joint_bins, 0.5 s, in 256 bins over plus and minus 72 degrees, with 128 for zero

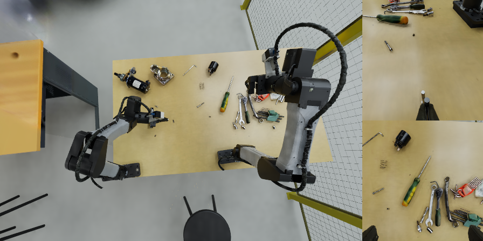R joints -12 78 99 -83 -6 -11, 282 -356 323, 48 0 -87, 0 -100 0, 93. L joints -25 101 40 4 62 53, 235 39 79, -14 -91 -39, -99 15 0, 4. Camera 62 -18 915, 18 -3 -98, -14 -99 0

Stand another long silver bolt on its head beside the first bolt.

128 128 128 128 128 128 255 134 154 113 186 134 107 0
